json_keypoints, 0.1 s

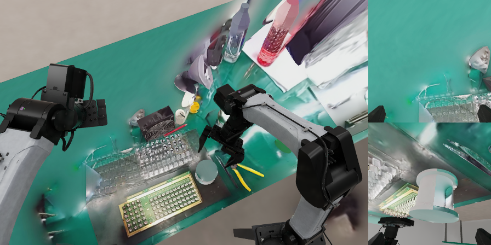R 254 -107 99, -38 42 -82, -56 -81 -16, 95. L 371 256 252, 50 19 -85, 8 -98 -17, 94. Camera 56 9 817, 41 -4 -91, -11 -99 0
{"right": {"points": [299.2, -157.6, 198.3, 286.2, -60.7, 108.2, 221.6, -153.6, 90.5]}, "left": {"points": [311.1, 234.0, 353.6, 375.5, 200.1, 242.4, 366.4, 312.3, 261.6]}}

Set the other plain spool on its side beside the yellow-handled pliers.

{"right": {"points": [298.3, -156.9, 199.3, 283.0, -59.5, 110.1, 217.0, -151.8, 94.2]}, "left": {"points": [286.4, 264.8, 378.2, 345.4, 221.5, 267.2, 342.4, 335.3, 280.3]}}
